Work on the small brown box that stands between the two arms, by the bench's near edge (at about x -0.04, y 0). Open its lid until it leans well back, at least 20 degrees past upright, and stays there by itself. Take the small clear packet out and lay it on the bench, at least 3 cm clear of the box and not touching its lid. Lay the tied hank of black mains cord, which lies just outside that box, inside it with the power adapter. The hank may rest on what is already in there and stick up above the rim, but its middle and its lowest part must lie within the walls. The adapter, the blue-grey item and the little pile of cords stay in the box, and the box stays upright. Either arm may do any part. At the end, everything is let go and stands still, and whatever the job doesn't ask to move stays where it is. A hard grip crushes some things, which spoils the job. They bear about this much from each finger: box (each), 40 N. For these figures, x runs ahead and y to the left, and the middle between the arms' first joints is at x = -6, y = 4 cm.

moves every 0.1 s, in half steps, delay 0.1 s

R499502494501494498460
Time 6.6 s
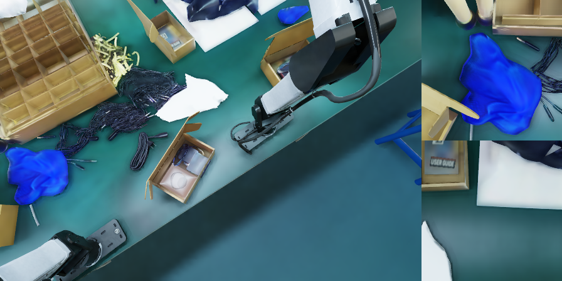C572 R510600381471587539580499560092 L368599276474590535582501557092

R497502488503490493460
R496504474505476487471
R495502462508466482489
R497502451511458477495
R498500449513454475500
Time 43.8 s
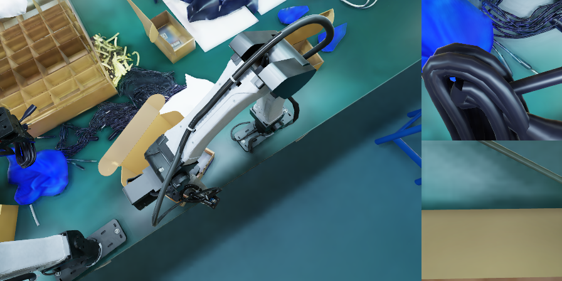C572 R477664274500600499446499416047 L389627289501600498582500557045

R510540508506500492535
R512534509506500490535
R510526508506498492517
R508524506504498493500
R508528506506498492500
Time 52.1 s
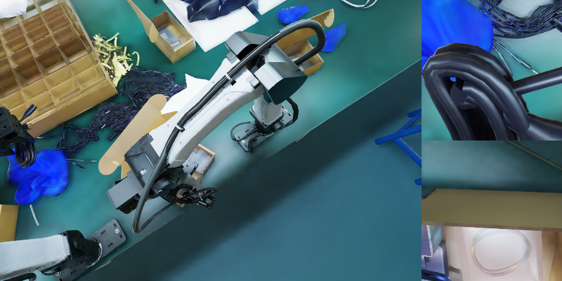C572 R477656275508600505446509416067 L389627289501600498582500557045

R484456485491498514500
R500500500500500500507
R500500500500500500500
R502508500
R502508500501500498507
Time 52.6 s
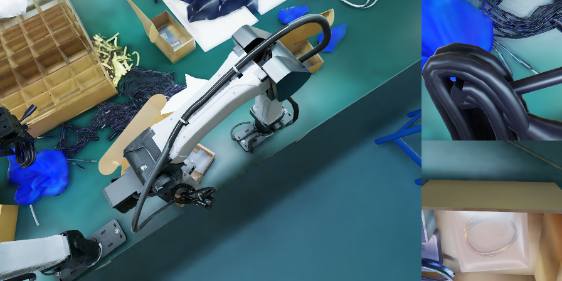C572 R475652274504600503446505416063 L389627289501600498582500557045

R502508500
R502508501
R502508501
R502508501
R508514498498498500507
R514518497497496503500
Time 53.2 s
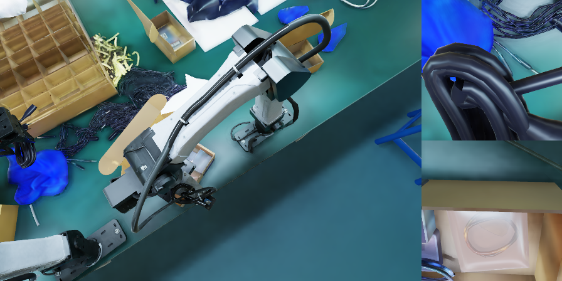C572 R475652274504600502446504416060 L389627289501600498582500557045

R520522499494496501500
R525514500496496501507
R520512499495494503500
R520514497494494501500
R520518499496492501507
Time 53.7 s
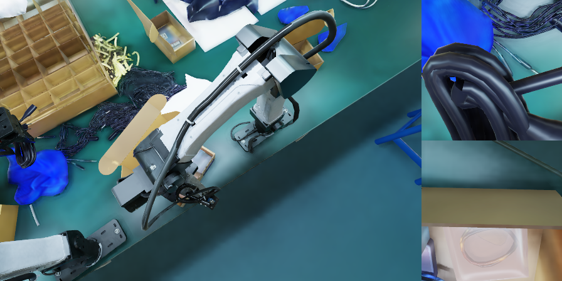C572 R477656274501600500447501415056 L389627289501600498582500557045

R518516498496490499500
R518512498496492499500
R514506499496494499507
R514504499498494499500
R514502499498494499500
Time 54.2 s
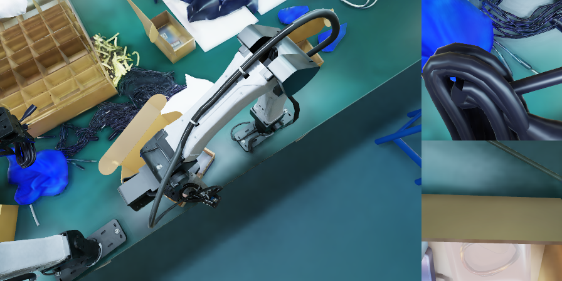C572 R477658274500600500448500414052 L389627289501600498582500557045

R514504499497494497507
R510502498
R505502497
R504500499498498499507
hold
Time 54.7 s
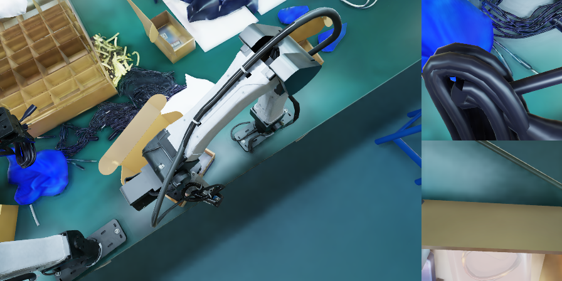C572 R479658274501600499451499413049 L389627289501600498582500557045

hold
hold
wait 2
R498516499499502502500
R496530499497504505500
R500542502
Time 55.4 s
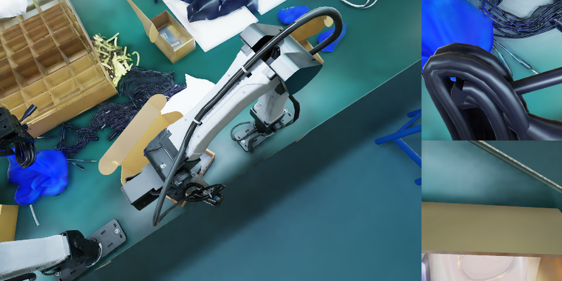C572 R478660273499600496451496413047 L389627289501600498582500557045

R503544503
R503542503
R503544503505502497500
R505540505505502495534
R506536507507502494534
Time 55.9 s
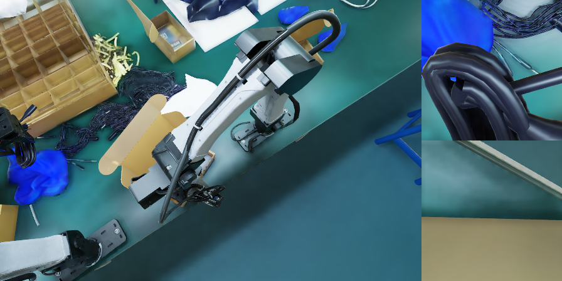C572 R478666273497600494451493413064 L389627289501600498582500557045

R506526507507504494516
R505522505505504495500
R505526505505504495500
R505532505505502495500
R505536505507502494500
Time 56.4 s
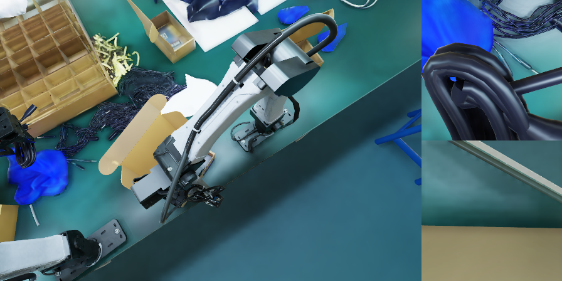C572 R478668273497600494451493413080 L389627289501600498582500557045

R506536507507502494500
R505536505507504494500
R505534505505504495500
R505534505505502495500
R505532505505502495500
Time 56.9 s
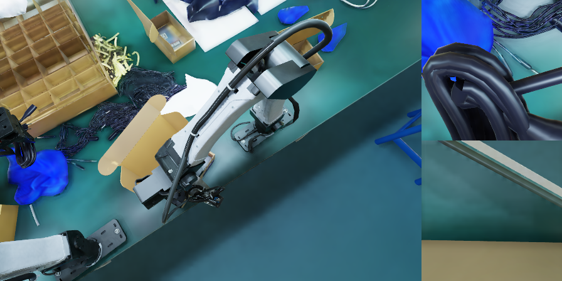C572 R478671273497600495451494413080 L389627289501600498582500557045

R505528505505502495500
R505526505507502494500
R505522505507502494500
R505522505507502494500
R505522505505502495500
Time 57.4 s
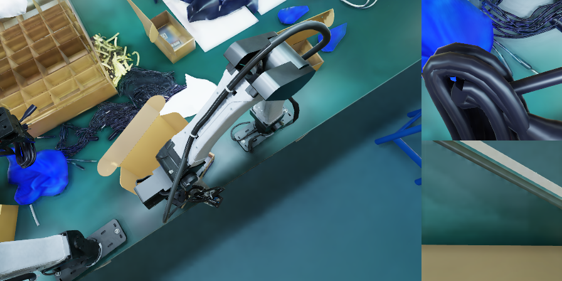C572 R478672273496600495451494413080 L389627289501600498582500557045

R505520505505502495500
R505514505505502495500
R505512503503502495500
R505512503
R505510503
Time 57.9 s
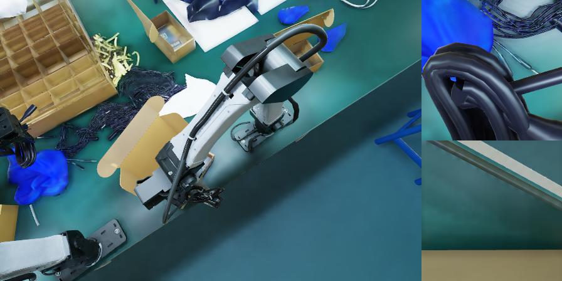C572 R478674273497600495450495413080 L389627289501600498582500557045

R505510503
R505512503507500494500
R503512503510500491500
R500512502512500491500
R500512500513498493500
R500512500509498494500
R500514500507498494500
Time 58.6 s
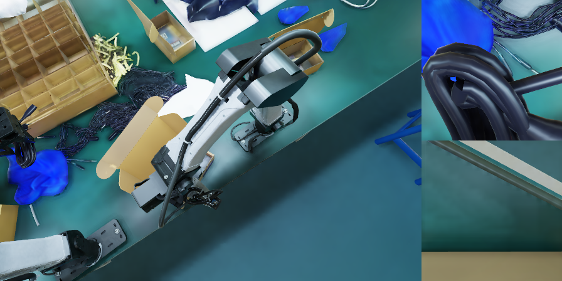C572 R478674273500600499449500414079 L389627289501600498582500557045

R500514500507498496500
R500514500505498497500
R500514500505498497500
R500514500505498497500
R500514500505498497500
R500514500505498497500
R500514500505498497500
R500514500505498497500
R500514500505498497496
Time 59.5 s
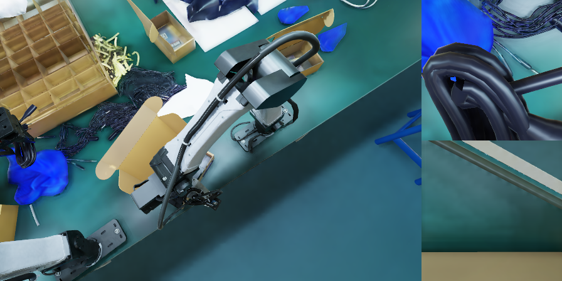C572 R478673273501600500449501414079 L389627289501600498582500557045

R500516500
R500512498
R501508498
R500508498
R501508498
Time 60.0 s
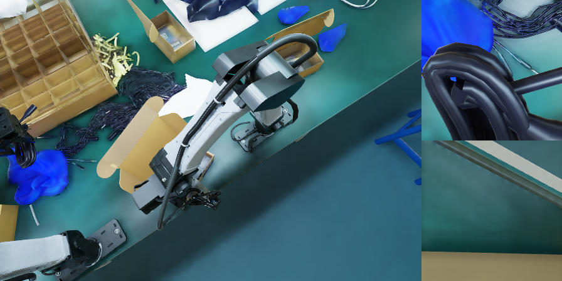C572 R478674274502600501449502414076 L389627289501600498582500557045

R499508496
R500508498
R500508498501496498495
R500508498501496498495
R501508498501496498494
R501508498501496498495
R501508498501496498495
R502508500501496498507
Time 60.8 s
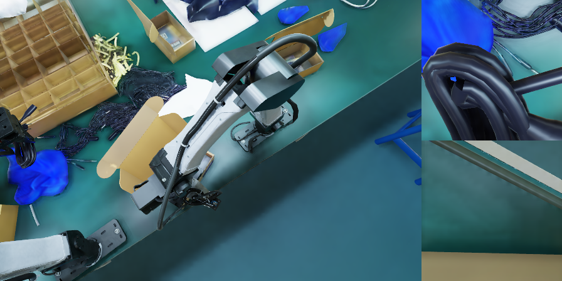C572 R478674274501600501449502414074 L389627289501600498582500557045

R501508498
R501508498
R501508498
R501508498
R502508500
R502508500
R501508498
R500502500501494498514
R498498500501492498500
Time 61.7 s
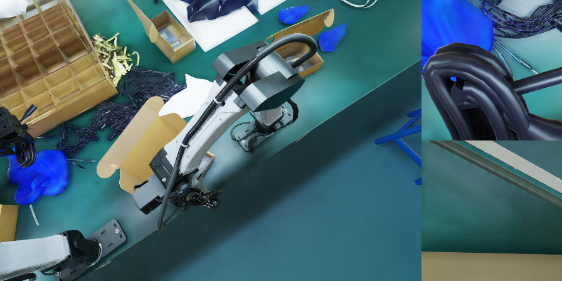C572 R478674274502600501449502414076 L389627289501600498582500557045

R498498499501484498496
R495500497500476500500
R495500497500480500500
R497500497500484500500
R498504499500488498500
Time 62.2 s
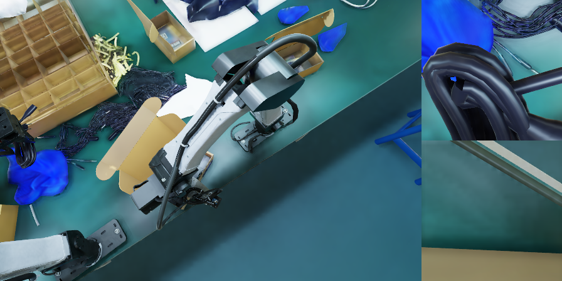C572 R478674274501600502454502411075 L389627289501600498582500557045

R498508499500490498500
R500508498501490498500
R502508500501492498500
R500508500501492498500
R502508500501492498500
R502508500501492498495
R502508500501492498495
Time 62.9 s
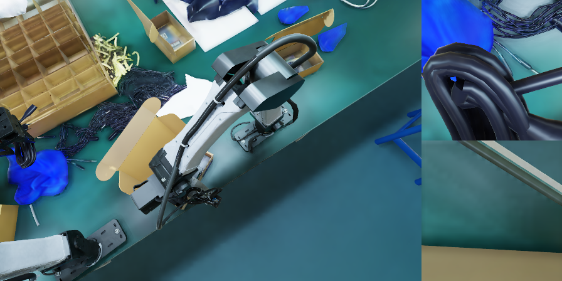C572 R478674274501600502455502411074 L389627289501600498582500557045

R502508500501492498495
R502508500501492498507
R502508500501492498500
R502508500501492498500
R502508500501492498500
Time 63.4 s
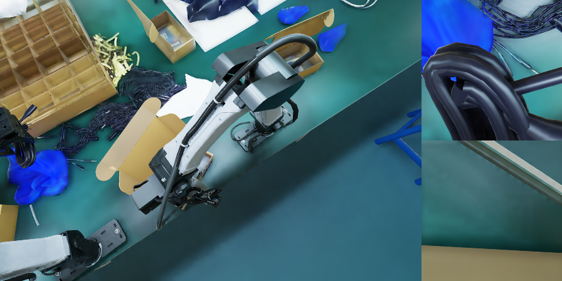C572 R478674274501600502455502411074 L389627289501600498582500557045

R502508500501492498500
R502508500501492498500
R502508500501492498500
R502508500501492498500
R502508500501492498500
R502508500501492498500
R500504502501496498500
R501502506501500498500
R502500508501502498500
R503500512501504498500
R503500514
R503500514
R505500513
R505500513
R505500513
R505500513
R505500513
R505500513
R505500513
R505500513
R505496513
R503492512
R503488512
R503486512
R503486512
R503486512
R503486512
R502486510
R497488507
R492488502
R494490499
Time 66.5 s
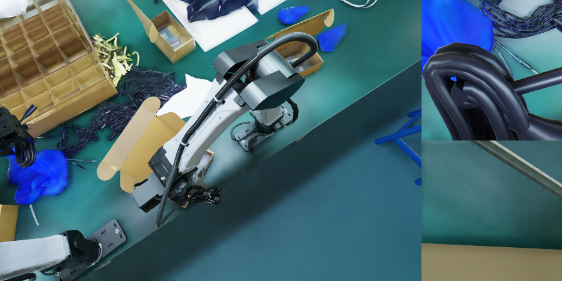C572 R479674275503600503454504411074 L389627289501600498582500557045

R494492499
R495494497
R495496497
R497498497
R497498497
R497498497
R498498499
R498498499
R498498499
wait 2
R495490495
R490482492
R487470489
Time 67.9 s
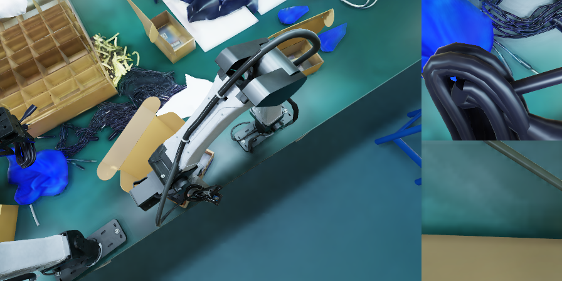C572 R479672276503600503454504411074 L389627289501600498582500557045

R484462485
R484454485
R485448487
R485442487497500505500
R487440489495500505500
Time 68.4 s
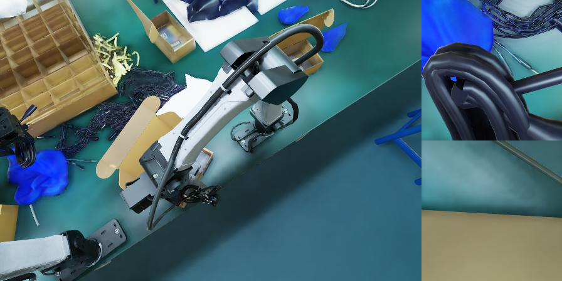C572 R477665275504600503454505411074 L389627289501600498582500557045

R490438490495500505500
R494436491
R494458493
R494478491
R497494495
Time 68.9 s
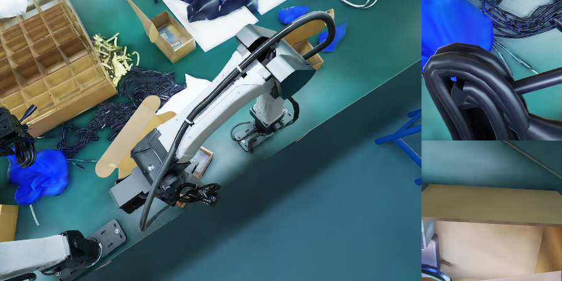C572 R476654274502600502454502411074 L389627289501600498582500557045

R499498496
R499498496
R499498496
R499498494
R499498496
hold
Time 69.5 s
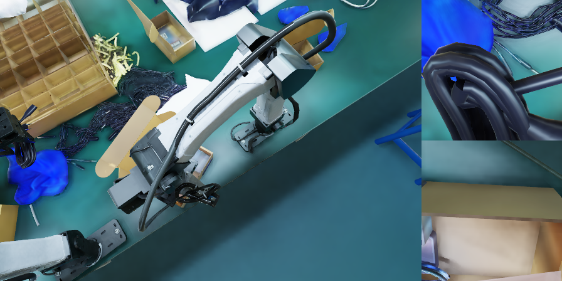C572 R476653273501600501454502411074 L389627289501600498582500557045

hold
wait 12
R504500491502504500500
R508496482500508500500
R507490457500518500500
R504486436500524500500
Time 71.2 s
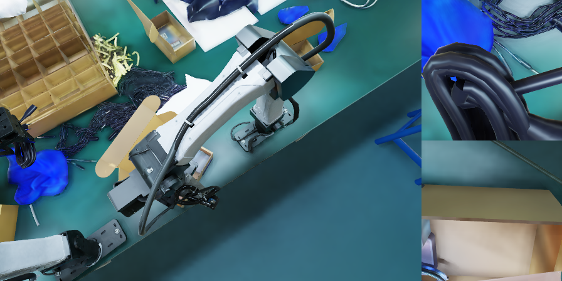C572 R476652272502600502452502412074 L389627289501600498582500557045

R488488421500526502500
R478490421500526502500
R478494441500522502500
R469490448502520501500
R461486445503516503500
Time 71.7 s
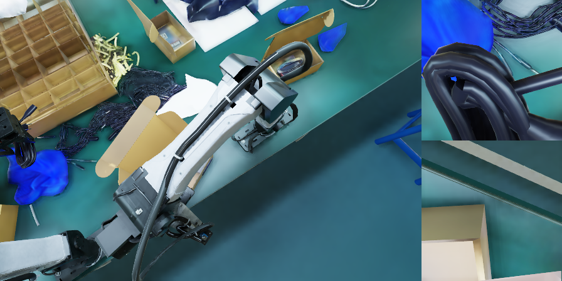C572 R473649257503600502441504419074 L389627289501600498582500557045

R462488449501514506500
R458496452506514507500
R452500452508514506500
R443524456509518510500
R444548470511520512500
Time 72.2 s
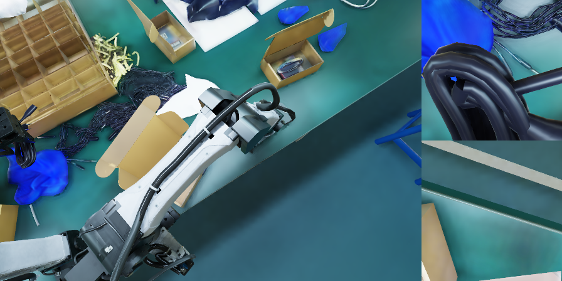C572 R465648246502600502436503424074 L389627289501600498582500557045

R449562491515520511500
R449564500513520511500
R450560516511518514500
R452554525509516514500
R466538532510514510500
